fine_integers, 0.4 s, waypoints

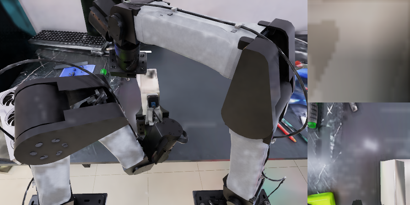R 340 64 193, 44 11 -89, 3 -99 -10, 0. L 287 -6 83, 98 8 -16, 9 -100 0, 58. Camera -80 -1 554, 64 -3 -77, -3 -100 1
33992,6410,19314,-29554,-63,-6862,0,28677,-582,8300,-23497,-1066,-20020,5776

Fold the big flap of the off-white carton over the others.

34311,-72,20615,-29455,188,-7670,0,28625,-695,7695,-23651,-710,-19848,4722
